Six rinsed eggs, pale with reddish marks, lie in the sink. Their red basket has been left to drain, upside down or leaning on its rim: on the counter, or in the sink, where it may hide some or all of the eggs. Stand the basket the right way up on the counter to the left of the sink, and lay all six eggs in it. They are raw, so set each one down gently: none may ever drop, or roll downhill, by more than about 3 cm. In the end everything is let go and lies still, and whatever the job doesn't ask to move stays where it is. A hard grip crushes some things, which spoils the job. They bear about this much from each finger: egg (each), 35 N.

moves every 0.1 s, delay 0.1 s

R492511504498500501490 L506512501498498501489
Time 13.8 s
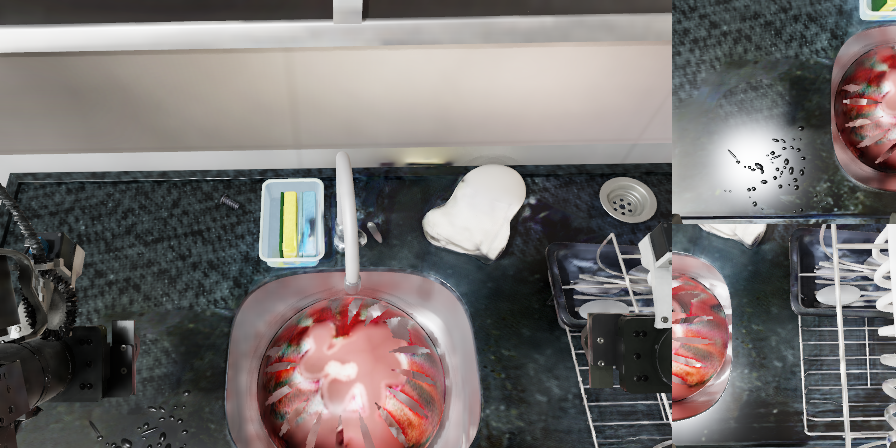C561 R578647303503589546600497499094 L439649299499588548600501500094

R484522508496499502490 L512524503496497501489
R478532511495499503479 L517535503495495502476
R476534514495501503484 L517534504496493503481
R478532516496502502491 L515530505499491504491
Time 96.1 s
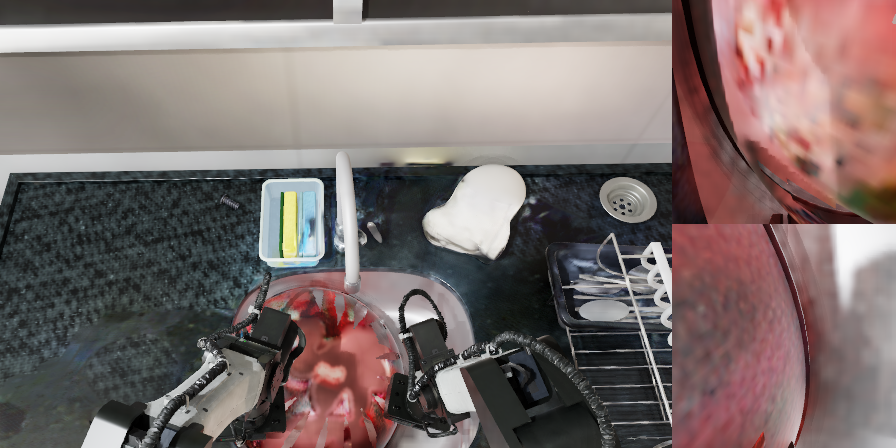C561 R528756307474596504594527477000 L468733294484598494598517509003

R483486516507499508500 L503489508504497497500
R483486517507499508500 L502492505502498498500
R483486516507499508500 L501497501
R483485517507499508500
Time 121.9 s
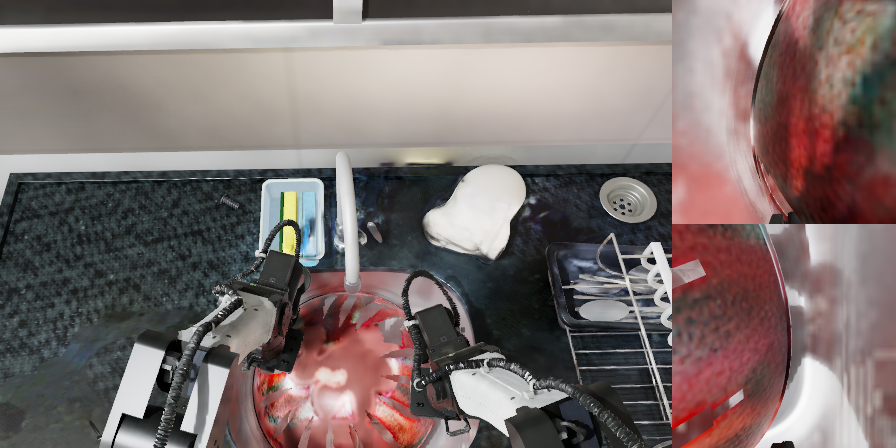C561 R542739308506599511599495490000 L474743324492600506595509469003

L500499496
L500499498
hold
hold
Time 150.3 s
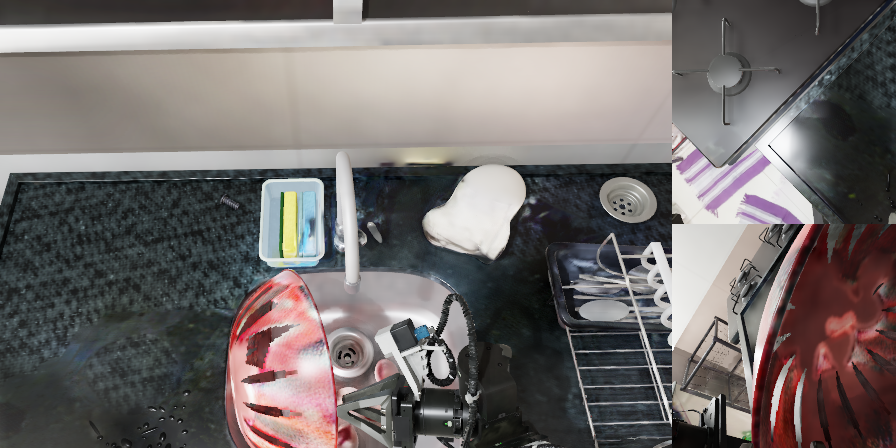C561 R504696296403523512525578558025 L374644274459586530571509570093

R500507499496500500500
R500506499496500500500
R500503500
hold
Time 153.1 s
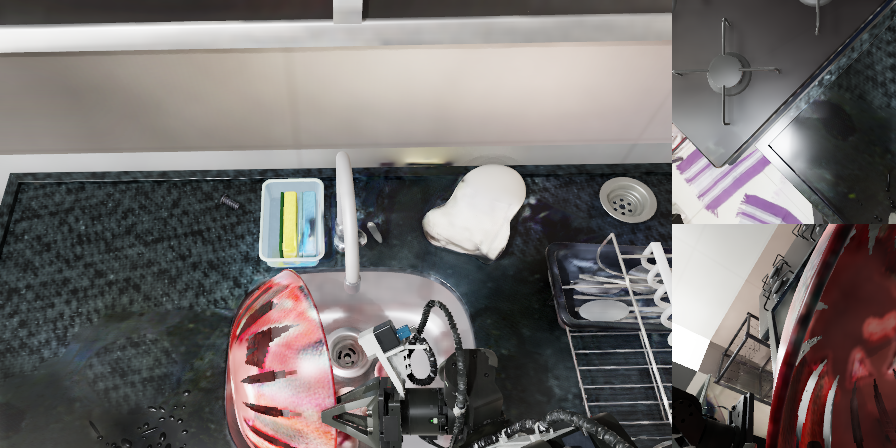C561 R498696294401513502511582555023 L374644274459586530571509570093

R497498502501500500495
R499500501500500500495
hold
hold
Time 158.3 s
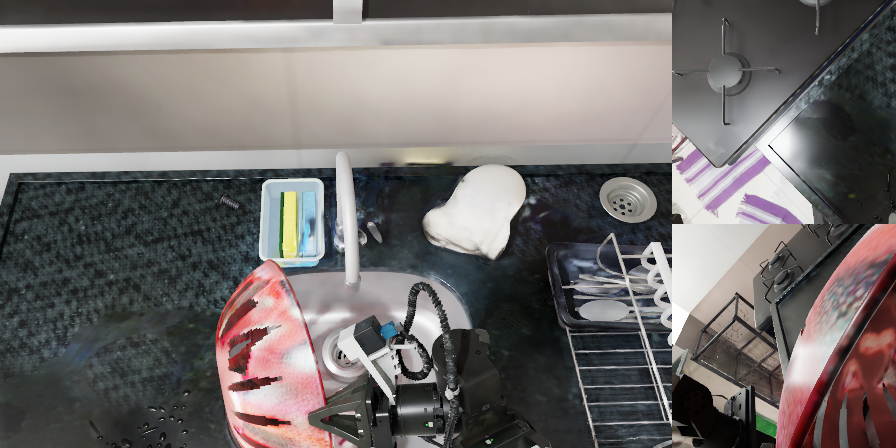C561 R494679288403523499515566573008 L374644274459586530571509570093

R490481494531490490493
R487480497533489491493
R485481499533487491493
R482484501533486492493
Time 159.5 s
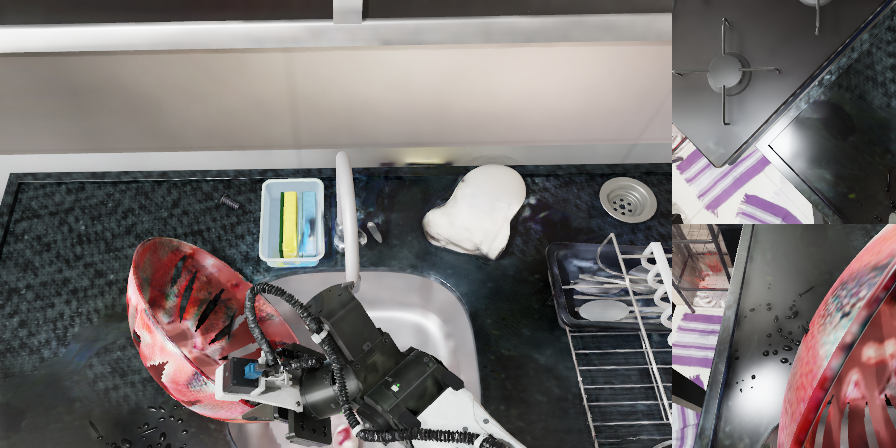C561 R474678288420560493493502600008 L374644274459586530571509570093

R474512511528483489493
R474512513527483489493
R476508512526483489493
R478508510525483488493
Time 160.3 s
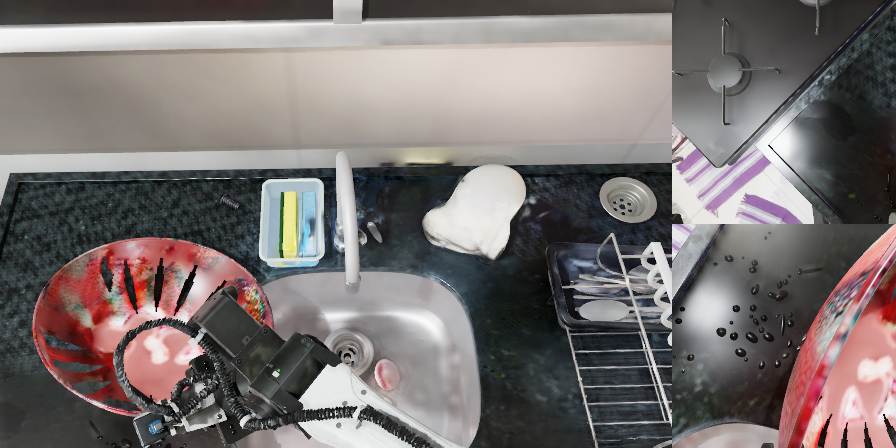C561 R458690291439579499460470587008 L374644274459586530571509570093

R481501513525484489493
R483501513525484488493
R485502512525484487493
R490502511524484487493
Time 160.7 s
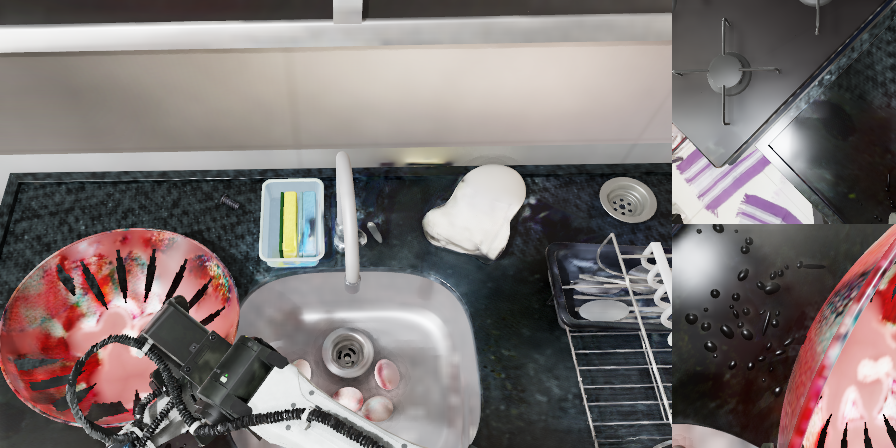C561 R449694293449586508441459569008 L374644274459586530571509570093

R494501511524484486493
R499500510520487488493
R501498510517490490493
R502499509513494494493
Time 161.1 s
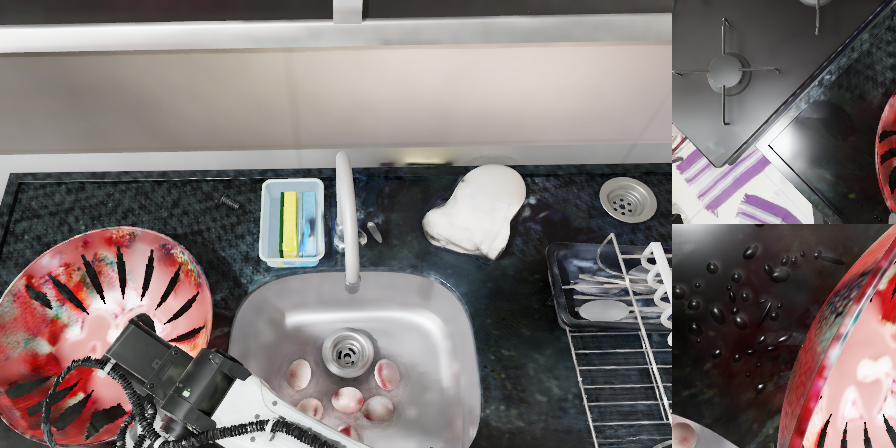C561 R446698293458590516426456552008 L374644274459586530571509570093

R502499509509496497493
R500499509507498499493
R500500508505499500493
R500503507505499500493
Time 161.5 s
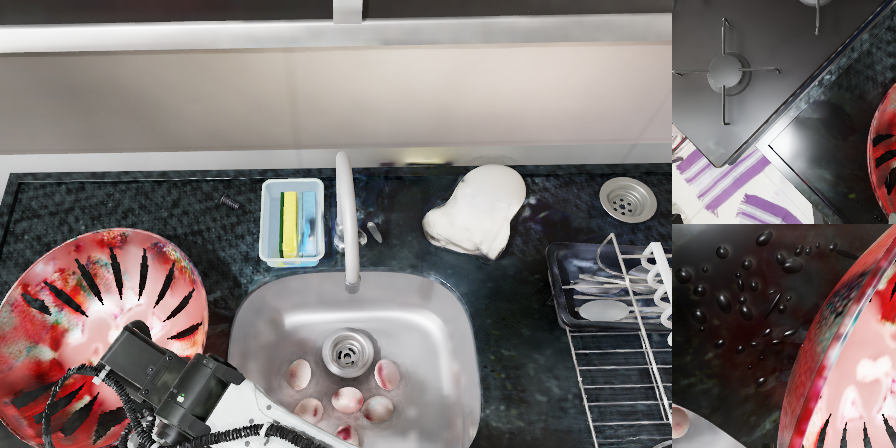C561 R447699294461590519423457546008 L374644274459586530571509570093

R500506507505499500493
R499508507504499501493
R500506506504500501493
R501505505503500500493
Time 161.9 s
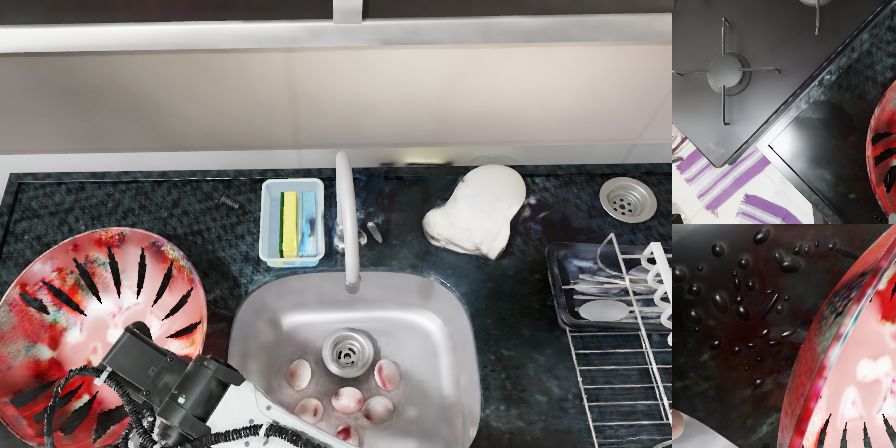C561 R447700294460590520423456546008 L374644274459586530571509570093

R503503504503500499493
R504503504503500498493
R504503504503500498493
R504503504503500498493
R504503503
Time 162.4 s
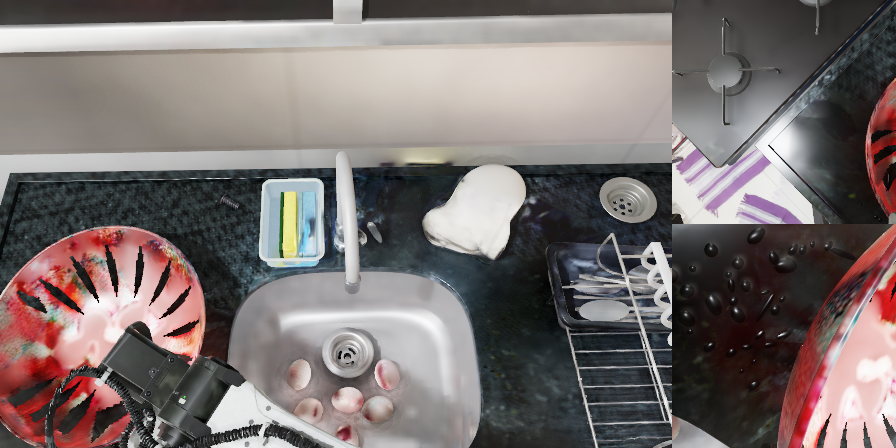C561 R446701295459589521423454545008 L374644274459586530571509570093

R504503503
R505502501
R505501500
R505501499
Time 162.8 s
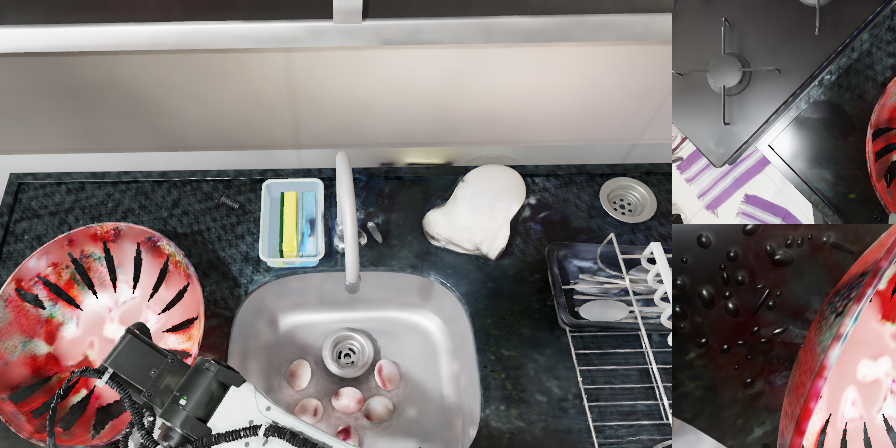C561 R446701296459588523423453543008 L374644274459586530571509570093

R505501499
R505501499
R505501499
R505501499
R504501498
R504501498
R504501499
R504501499
R503500499
R502500499
R502500499
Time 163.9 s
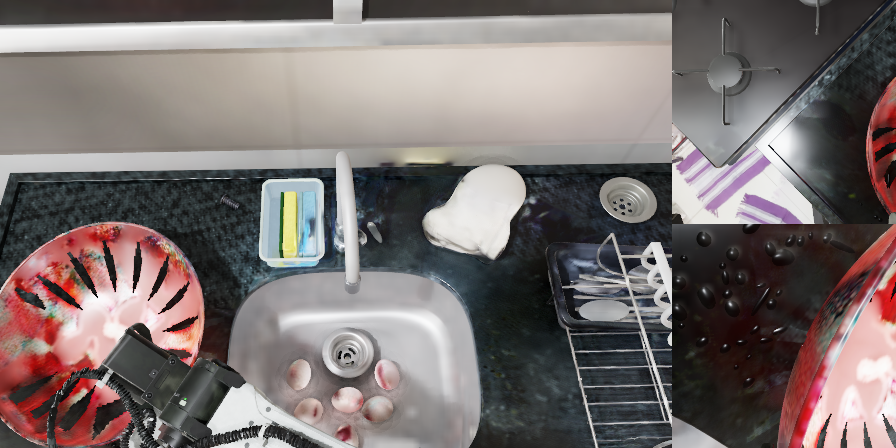C561 R446701296459588523423453543008 L374644274459586530571509570093

R502500499
R502500499
R502500499
R499502496496500503493
R497503492494500506493
R494506490493500508493
R491507488492499509493
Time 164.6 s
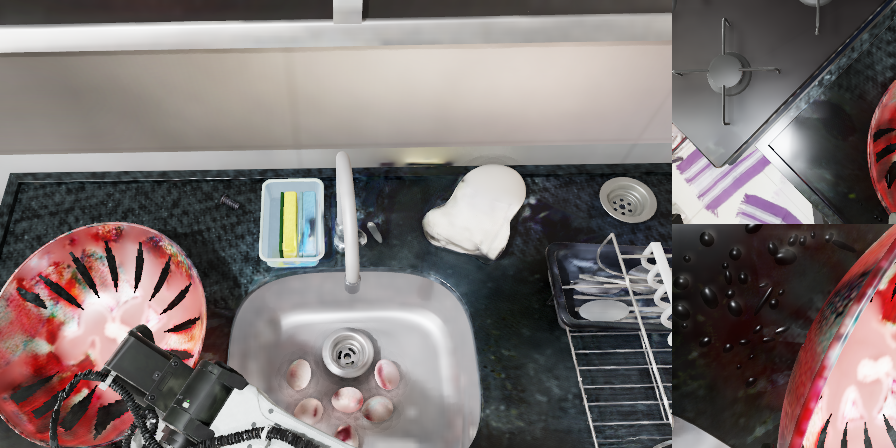C561 R446702295459588524424452544008 L374644274459586530571509570093

R488509488491498508493
R487511487491498508493
R487511487492497507540
R488510488492496506540
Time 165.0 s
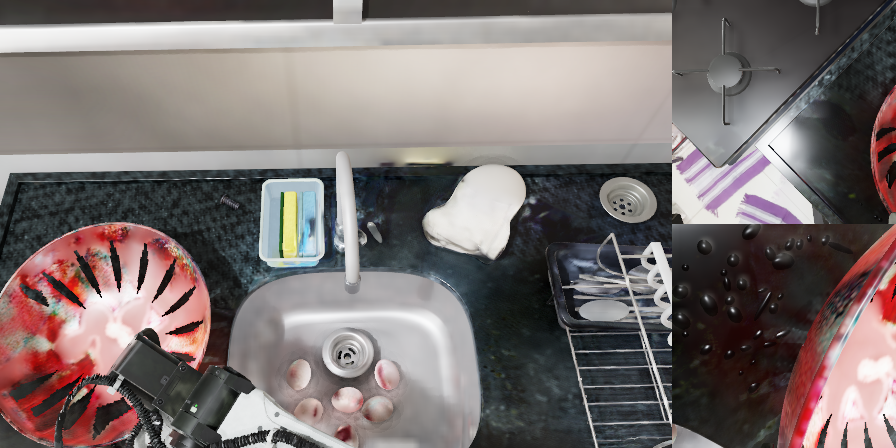C561 R447703295457587523426451546014 L374644274459586530571509570093

R487506490493496506536
R484499494495497507510
R484499494496497507505
R484499495496497507500
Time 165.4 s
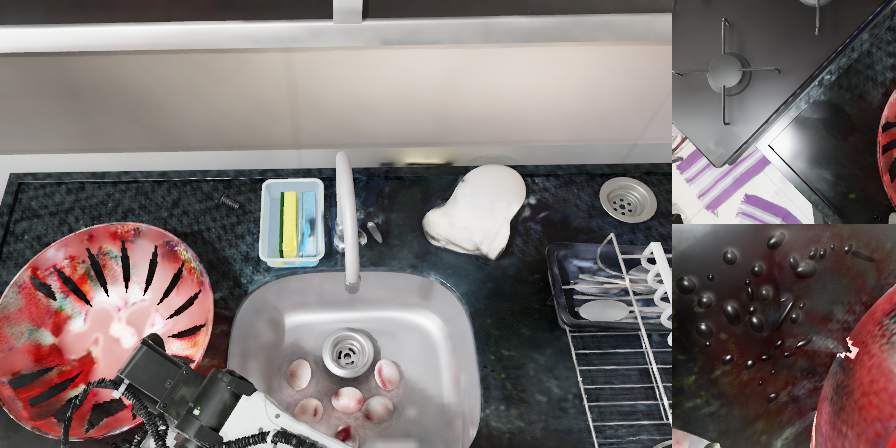C561 R448705293458588520425453547055 L374644274459586530571509570093

R485499496496497507500
R487499498497498506500
R491488499499499505500
R496477500
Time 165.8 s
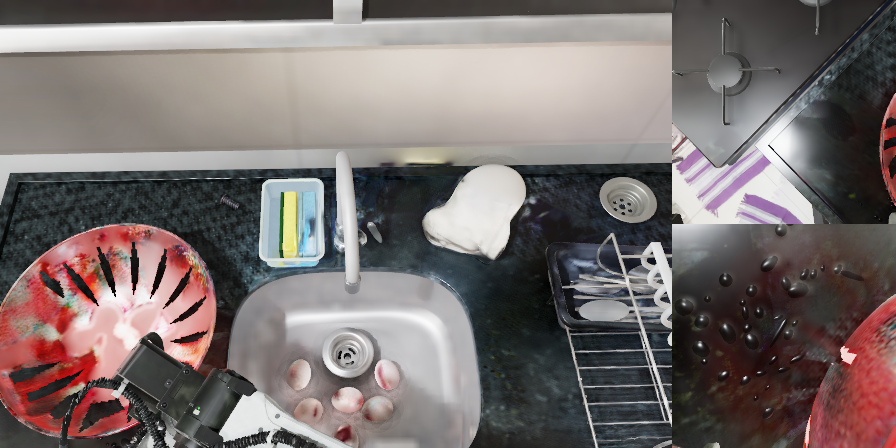C561 R446705291454587516426452548055 L374644274459586530571509570093

R501459500
R506442499501501501500
R525438500500509500500
R543437501499517499500
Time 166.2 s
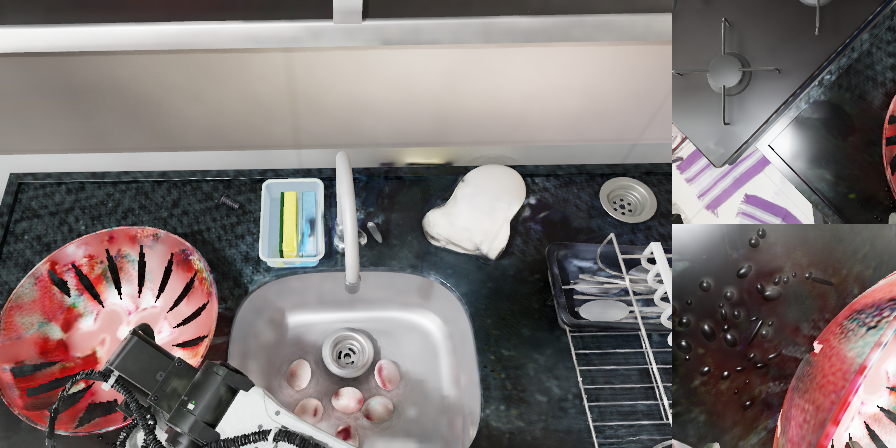C561 R444697291451586516428450548055 L374644274459586530571509570093

R555445504499520498500
R559452509500520498500
R560465511501519497500
R549479508501514496500
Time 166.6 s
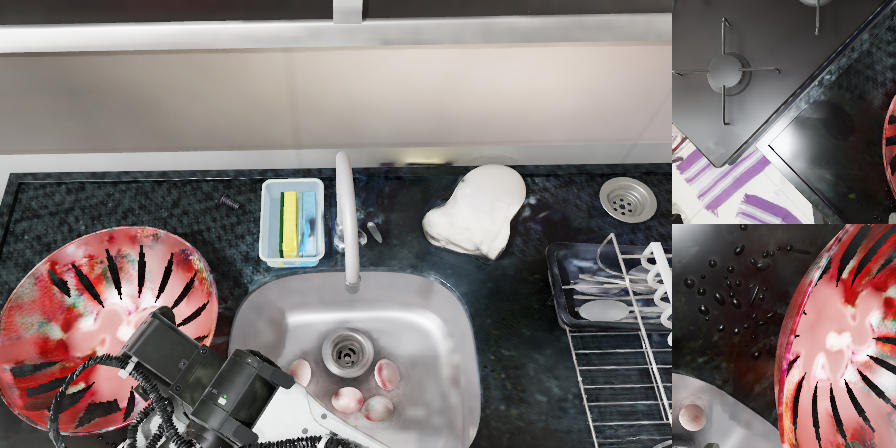C561 R455682292453586520437451560055 L374644274459586530571509570093

R548482507501513495500
R549479507502513496500
R555475508502514496500
R548474507503512498500
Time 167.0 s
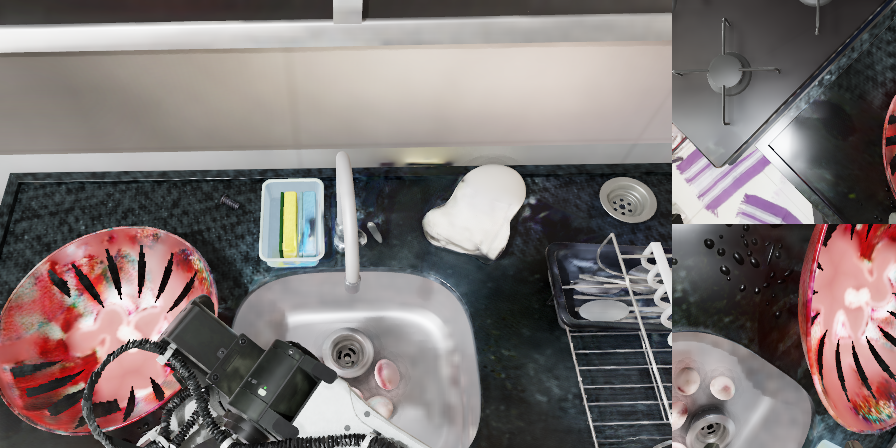C561 R466680294458588523442455568055 L374644274459586530571509570093

R548474506503512498500
R550478504503512497500
R556479505502513496500
R548481504502511497500
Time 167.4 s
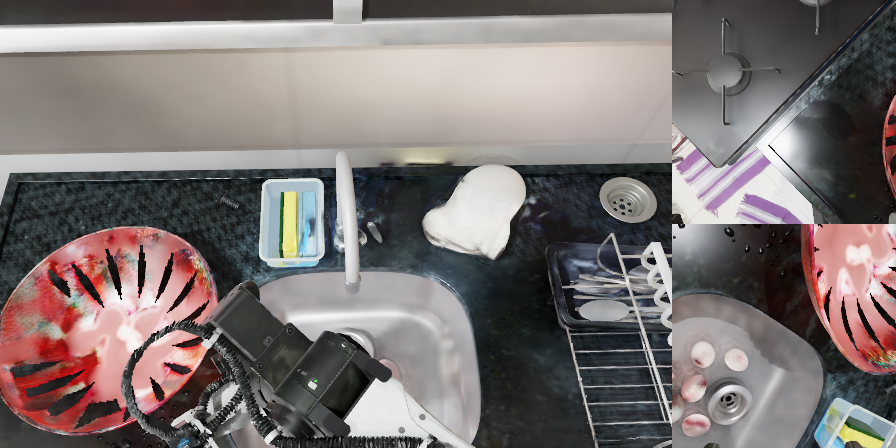C561 R475675296460588526449455573055 L374644274459586530571509570093

R549480504503512497500
R551481502502512497500
R557481501502513496500
R548482501502511496500
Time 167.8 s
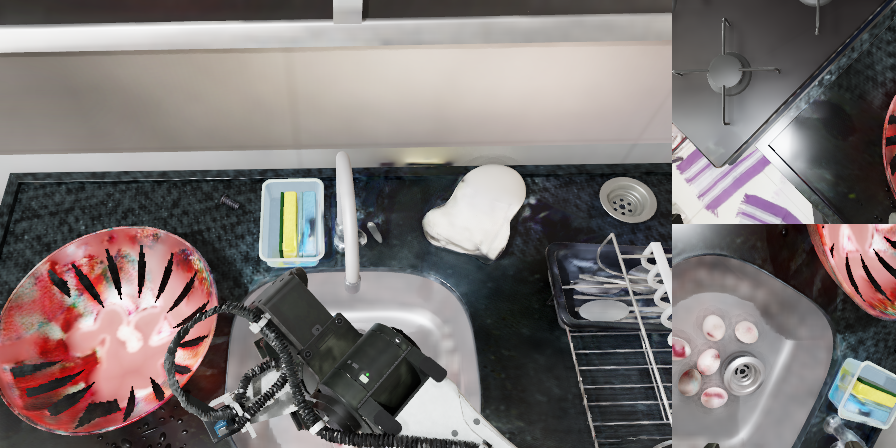C561 R489671299463588530457456579055 L374644274459586530571509570093

R549482499503511496500
R550484498502511496500
R558484499502513496500
R549485498502511496500
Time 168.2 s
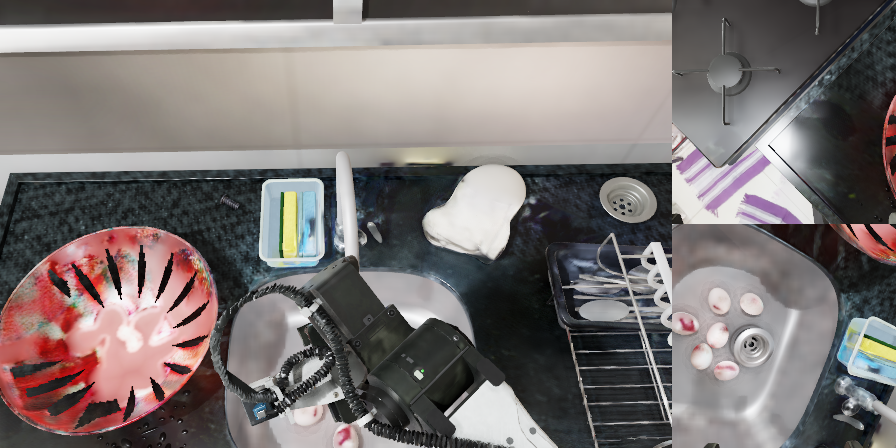C561 R498667300467588533464456582055 L374644274459586530571509570093

R548485497502511496500
R550486496502511496500
R557486496501513496500
R548487494502511496500
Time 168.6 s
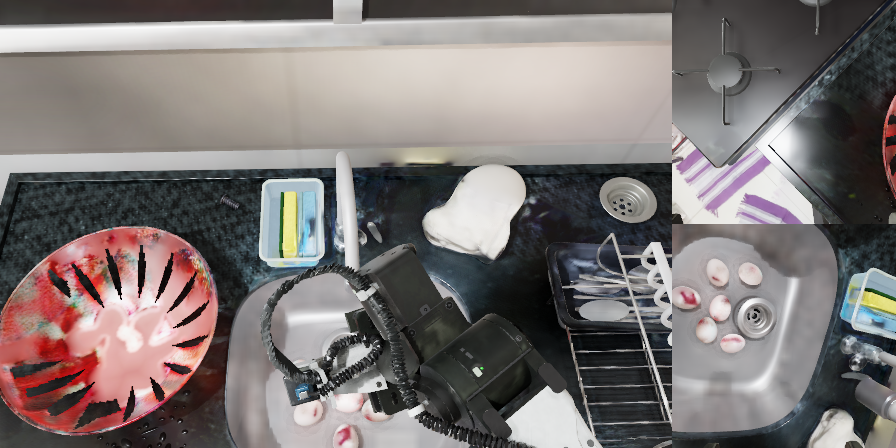C561 R510663302471588536473456586055 L374644274459586530571509570093

R546487492502510496500
R548489492501510495500
R556488493501512495500
R546489492501509495500
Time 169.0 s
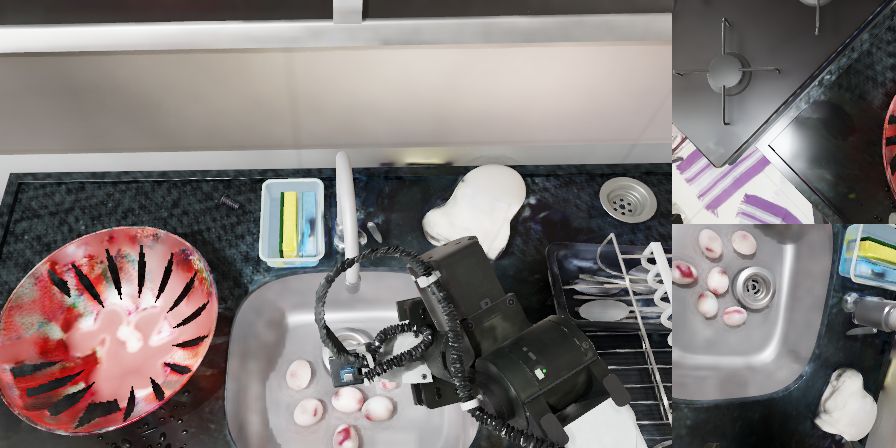C561 R524660304476588540486456589055 L374644274459586530571509570093

R544488489501508496500
R545487488501508496500
R552485489502510496500
R541485488502507496500
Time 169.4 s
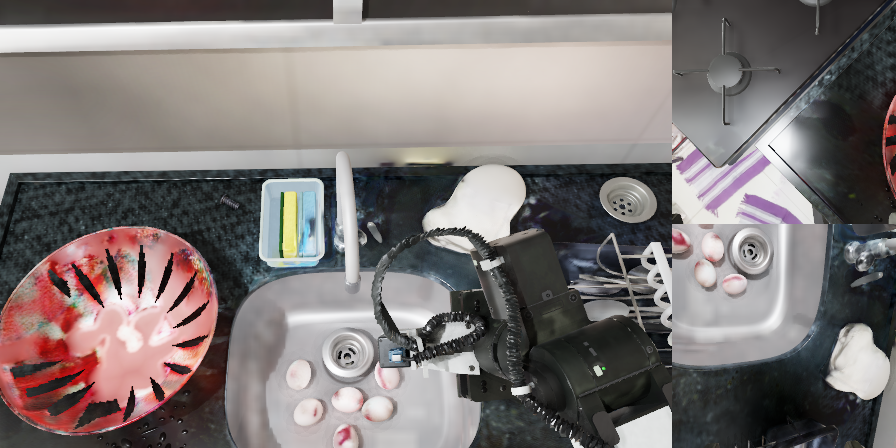C561 R538658305483589542497457590055 L374644274459586530571509570093

R538484487503506497500
R540483488503507497500
R548480489503510497500
R537480488503507497500
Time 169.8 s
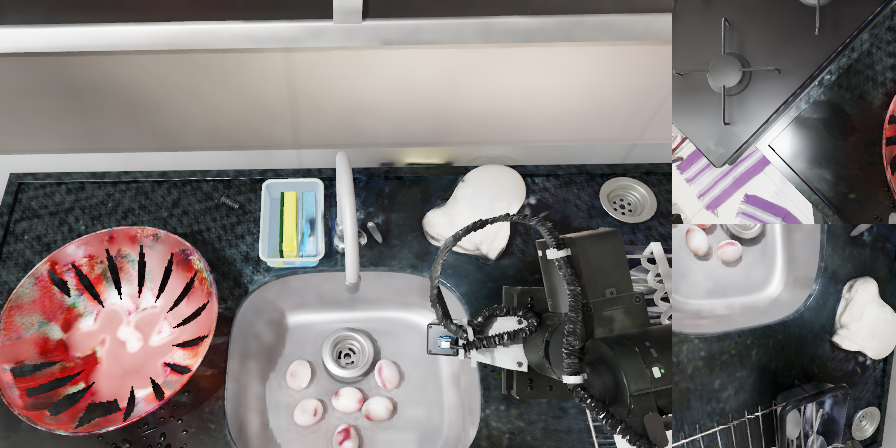C561 R550657305489590543506457590055 L374644274459586530571509570093

R535479487504506497500
R535481486503506498500
R538481486503507498500
R534481486504506497500
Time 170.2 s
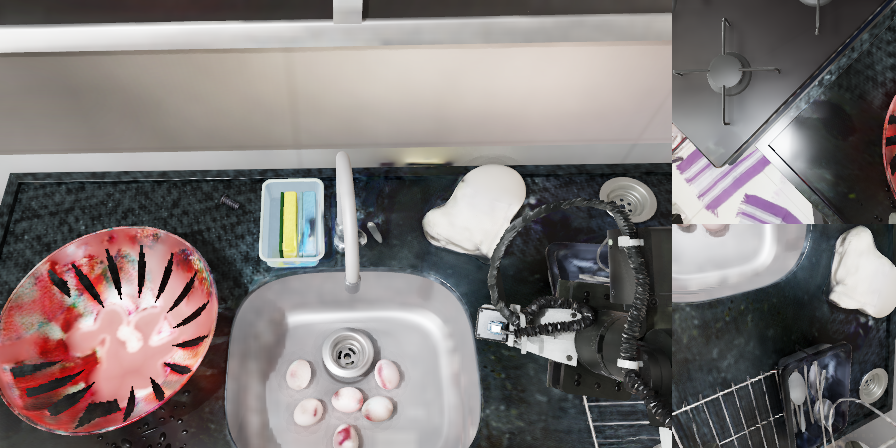C561 R563654305495589545517457589055 L374644274459586530571509570093

R519484486503502497500
R515486487503501497500
R514485487503501497500
R516485488503502497500
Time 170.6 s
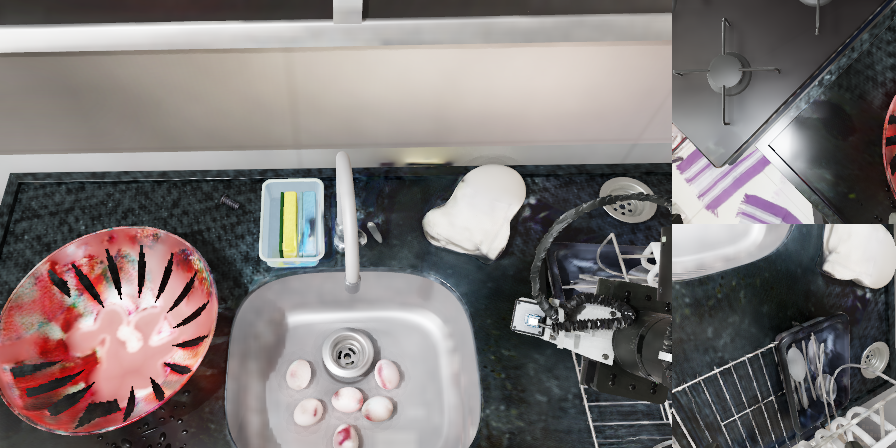C561 R570653305498589546522456587055 L374644274459586530571509570093

R514486488503502497500
R511487488502501497500
R510488488502501498500
R510488489502501498500
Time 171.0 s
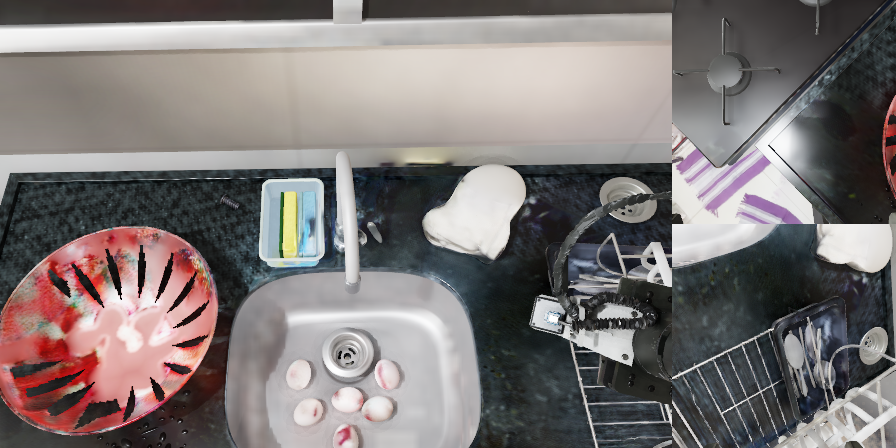C561 R574651304500588547525455586055 L374644274459586530571509570093

R511489490502501497500
R508490490501501497500
R505490490501500497500
R503491491
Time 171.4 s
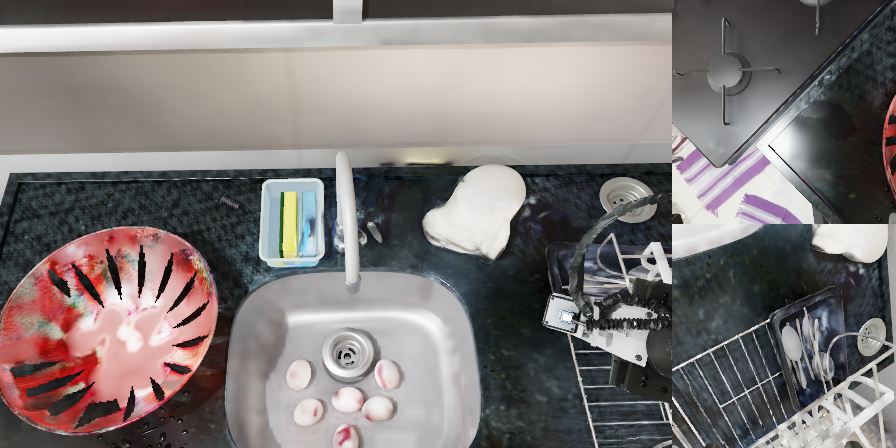C561 R577650304501588547527454585055 L374644274459586530571509570093

R503492491
R503493491
R503493491
R502494492
